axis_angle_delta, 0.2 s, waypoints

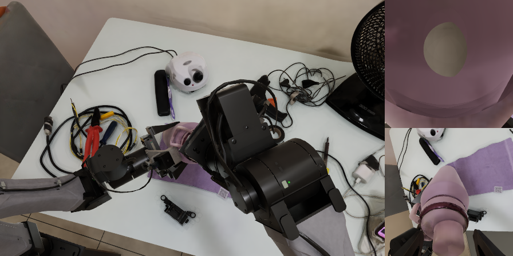R 275 -58 318, 40 36 -84, -22 -85 -47, 63. L 334 12 188, 73 -69 -5, -59 -59 -55, 89. Camera 83 -87 772, 45 13 -89, 28 -96 0

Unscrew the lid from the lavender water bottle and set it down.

right gripper: 2.3
left gripper: 4.8
